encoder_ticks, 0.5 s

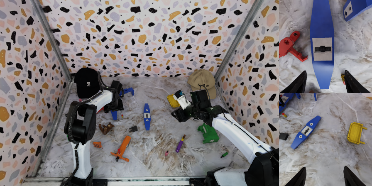R joints 18 76 58 -34 -12 -14, 329 -163 171, 53 39 -75, 59 -81 0, 63. L joints -16 117 86 -47 -7 -27, 421 204 51, 26 5 -97, 21 -98 0, 67. Camera -139 70 867, 65 -3 -76, -2 -100 3
2251,2916,2711,1666,1906,1888,63,1869,3374,3026,1513,1964,1741,67

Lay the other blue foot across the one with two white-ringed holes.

2251,2916,2711,1666,1906,1888,63,1878,3399,2998,1561,1968,1755,67
